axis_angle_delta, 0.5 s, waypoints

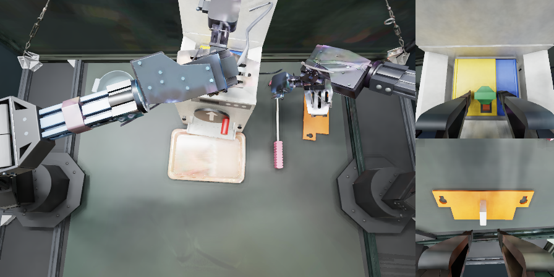R 242 -302 81, -5 -42 -91, 99 -10 0, 32. L 259 -12 223, 50 -5 -86, -15 -99 -3, 37. Camera -5 0 703, 22 2 -98, 1 -100 -1

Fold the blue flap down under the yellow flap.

right position: 0.0 0.0 0.0; rotation: 0.00 0.53 -0.85 0.1; gripper: 3.3
left position: -4.1 2.2 4.5; rotation: 0.10 -0.18 -0.98 6.8; gripper: 3.8
